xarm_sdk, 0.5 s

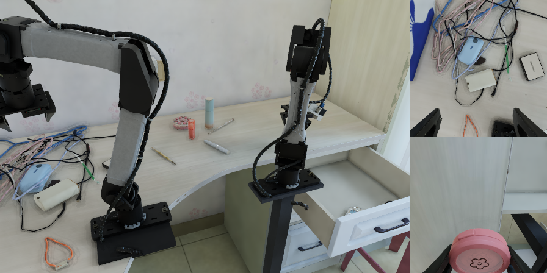R 184 -365 65, -4 5 -100, -100 1 4, 58. L 147 426 263, 47 11 -87, 24 -97 1, 81. Camera -614 244 605, 82 -29 -50, -33 -94 0
right.set_servo_cartesian([184.2, -365.0, 65.5, 177.6, 3.1, -90.8])
right.set_gripper_position(529)
left.set_servo_cartesian([146.7, 426.1, 262.9, 179.4, -29.1, 14.3])
left.set_gripper_position(738)

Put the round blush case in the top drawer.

right.set_servo_cartesian([140.0, -484.9, 64.5, 179.5, 0.7, -137.8])
right.set_gripper_position(412)
left.set_servo_cartesian([146.7, 426.1, 262.6, 179.2, -29.0, 14.4])
left.set_gripper_position(749)
